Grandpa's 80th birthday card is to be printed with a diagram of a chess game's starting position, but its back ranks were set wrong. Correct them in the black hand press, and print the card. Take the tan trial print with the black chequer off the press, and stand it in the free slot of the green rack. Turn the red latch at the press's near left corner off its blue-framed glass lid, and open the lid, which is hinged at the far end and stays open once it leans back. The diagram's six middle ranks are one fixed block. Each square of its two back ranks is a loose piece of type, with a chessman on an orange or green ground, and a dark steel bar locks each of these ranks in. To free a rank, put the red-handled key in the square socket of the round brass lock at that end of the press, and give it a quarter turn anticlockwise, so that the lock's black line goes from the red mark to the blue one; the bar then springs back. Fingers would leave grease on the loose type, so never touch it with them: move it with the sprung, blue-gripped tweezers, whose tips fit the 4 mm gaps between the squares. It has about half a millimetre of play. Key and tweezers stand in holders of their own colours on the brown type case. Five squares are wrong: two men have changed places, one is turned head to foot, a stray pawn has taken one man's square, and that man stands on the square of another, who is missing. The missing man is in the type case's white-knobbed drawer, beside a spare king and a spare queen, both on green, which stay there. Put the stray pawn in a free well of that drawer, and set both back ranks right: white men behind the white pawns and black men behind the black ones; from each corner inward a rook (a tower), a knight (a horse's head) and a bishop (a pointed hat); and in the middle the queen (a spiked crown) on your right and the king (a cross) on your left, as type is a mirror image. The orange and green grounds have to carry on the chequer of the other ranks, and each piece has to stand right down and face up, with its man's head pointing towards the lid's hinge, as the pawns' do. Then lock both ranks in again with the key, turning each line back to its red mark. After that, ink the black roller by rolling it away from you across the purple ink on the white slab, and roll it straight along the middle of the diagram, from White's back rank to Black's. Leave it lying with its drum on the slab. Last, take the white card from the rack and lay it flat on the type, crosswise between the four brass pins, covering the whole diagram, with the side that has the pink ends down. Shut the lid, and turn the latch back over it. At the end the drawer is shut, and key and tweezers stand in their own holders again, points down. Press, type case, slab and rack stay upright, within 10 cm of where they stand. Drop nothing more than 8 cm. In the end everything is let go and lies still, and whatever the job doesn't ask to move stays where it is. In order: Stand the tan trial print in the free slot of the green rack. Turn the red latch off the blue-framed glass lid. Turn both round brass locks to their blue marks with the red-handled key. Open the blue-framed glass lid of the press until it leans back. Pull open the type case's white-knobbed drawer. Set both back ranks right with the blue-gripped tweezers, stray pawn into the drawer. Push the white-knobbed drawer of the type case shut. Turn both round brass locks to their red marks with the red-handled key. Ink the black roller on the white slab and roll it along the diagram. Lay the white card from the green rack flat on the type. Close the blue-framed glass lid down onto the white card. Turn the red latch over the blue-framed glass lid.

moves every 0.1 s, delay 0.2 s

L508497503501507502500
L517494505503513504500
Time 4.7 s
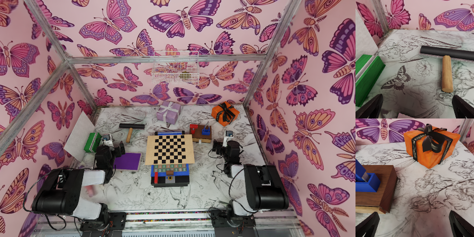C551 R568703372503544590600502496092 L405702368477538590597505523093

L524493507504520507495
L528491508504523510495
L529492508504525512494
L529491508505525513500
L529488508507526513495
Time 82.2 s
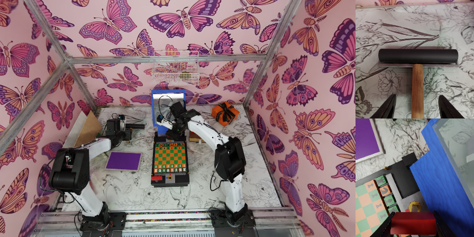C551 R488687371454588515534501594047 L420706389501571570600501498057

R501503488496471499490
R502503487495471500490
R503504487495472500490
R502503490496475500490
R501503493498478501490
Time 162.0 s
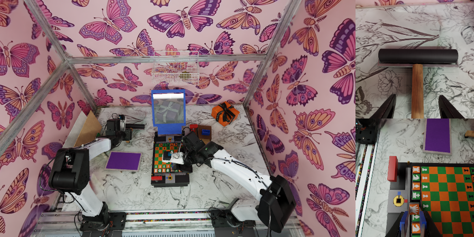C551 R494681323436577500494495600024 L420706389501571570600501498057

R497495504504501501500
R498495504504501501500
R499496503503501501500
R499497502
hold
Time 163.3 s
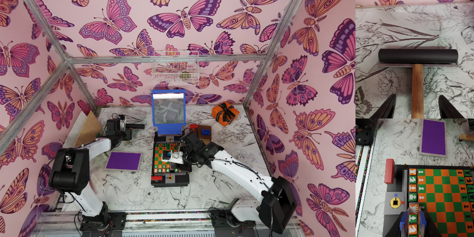C551 R493680324435576504496491599024 L420706389501571570600501498057

R500513500496500497500
R499514501496499497500
R499513501496499497500
R499513501496499497500
R499513501496499497500
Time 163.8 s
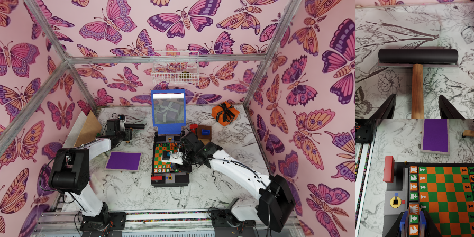C551 R494682324436577503496493600024 L420706389501571570600501498057

R499512501496500497500
R499512501496499497500
R499512501497499497500
R498512502497499497500
R499509501497499498500
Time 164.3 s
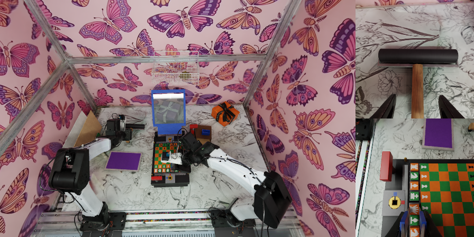C551 R493686324438579500495496600024 L420706389501571570600501498057

R499507501
R499504501
R499504501
R499504500
R499504501
R499503501
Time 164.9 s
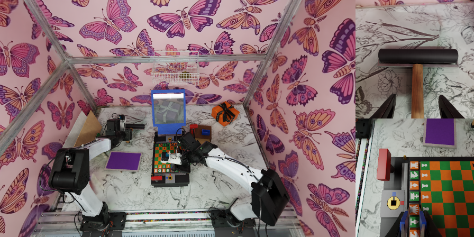C551 R493688325440580499495498600024 L420706389501571570600501498057

hold
hold
R500500500500500500500
hold
hold
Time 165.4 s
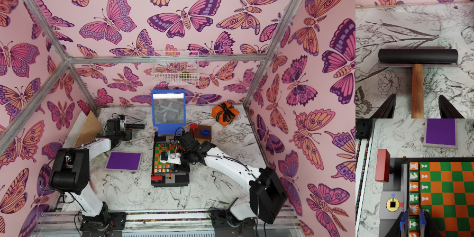C551 R492688325440580498495499600024 L420706389501571570600501498057

hold
R500500500500500500504
R500500499
hold
hold
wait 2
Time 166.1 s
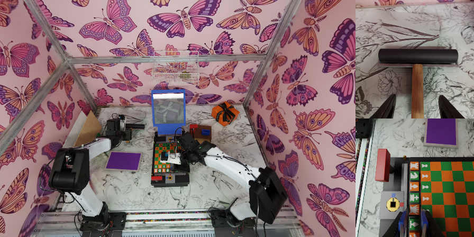C551 R492689325440580497495499600028 L420706389501571570600501498057

R501497500501500501500
R501494499
R501490499503500502500
R502487497503500503500
R503484497503500502500
R504483496
R503484511
R501481527501500499500
R499483528
R500492531
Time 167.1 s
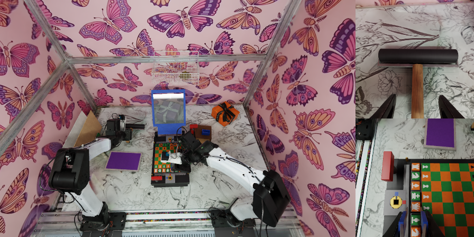C551 R493686324439579498495498600028 L420706389501571570600501498057

R501498529499498498500
R500497537499498498500
R499496527
R499498526500497499500
R499500525500497499500
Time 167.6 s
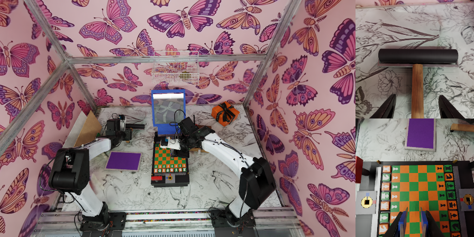C551 R492682342441581502497495600028 L420706389501571570600501498057

R498500531
R500501528500498500500
R500502521500498500500
R498502515
R498501512500498501500
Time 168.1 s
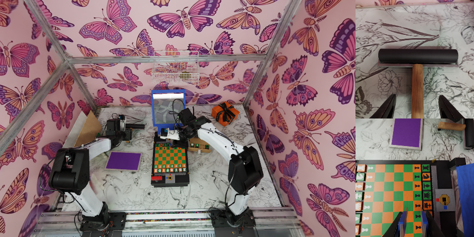C551 R492682353442582504497493600028 L420706389501571570600501498057

R498502511
R499501509
R498501509
R498500507500498501500
R499503504
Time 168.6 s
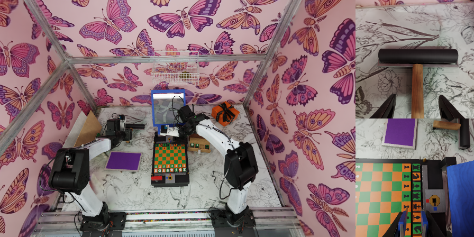C551 R491683360443582504496492600028 L420706389501571570600501498057

R499505501
R499504501
R499504501
R499504500
R499504500
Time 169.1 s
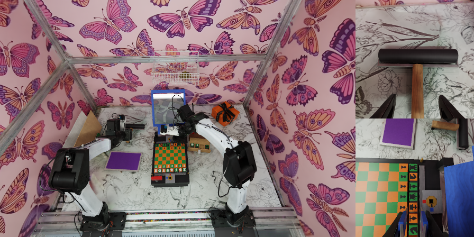C551 R491684361443582505495491599028 L420706389501571570600501498057

R499504500
R500504500
R500503500
hold
hold
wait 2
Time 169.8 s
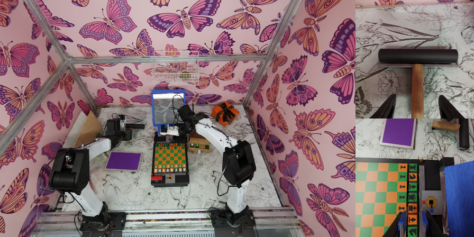C551 R491685361442581504494491599028 L420706389501571570600501498057

R500503499499501499500
R500505500
R500507501498501499500
R500508501
R500508501498501499500
R500507501498501499500
R501505500
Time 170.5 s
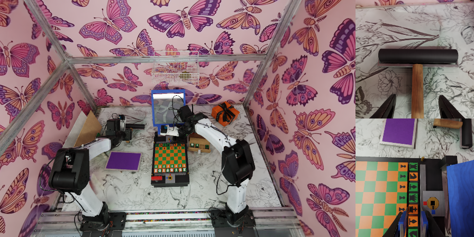C551 R491687361442582502494493600028 L420706389501571570600501498057

R502503500
R502502500
R501502500499501499500
R501502500
hold
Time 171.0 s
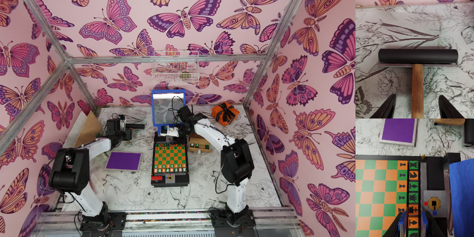C551 R491688361443582501494494600028 L420706389501571570600501498057

hold
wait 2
R500500499499500499493
R500500499499500499493
R501500500499500500495
hold
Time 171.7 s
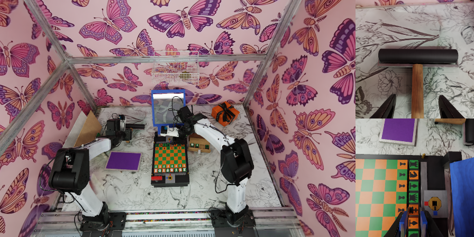C551 R491689361443582501494495600025 L420706389501571570600501498057

hold
hold
hold
hold
R500497500
R500495500501500500500
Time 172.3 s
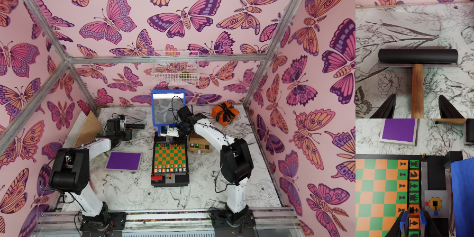C551 R491689361443582500494495600024 L420706389501571570600501498057

R500492500502500501500
R500489499503500501500
R501485498504500502500
R501481497505500502500
R502476496504500502500
R502471495503500501500
R501466497504500502500
